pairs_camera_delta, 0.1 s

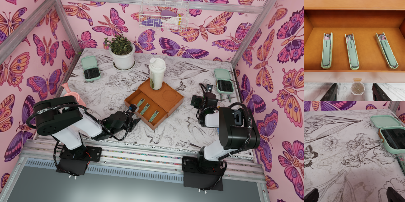R 301 -20 944, 21 -46 86, 97 18 -14, 91. L -90 89 906, 57 -25 78, 73 59 -34, 47. Camera 851, 3 -53 -85

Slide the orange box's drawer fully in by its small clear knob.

R: position x=+0 y=+0 z=+0 | L: position x=+2 y=+0 z=-1 rotation rx=+0.2 ry=+0.4 rz=+0.3 grip=-1
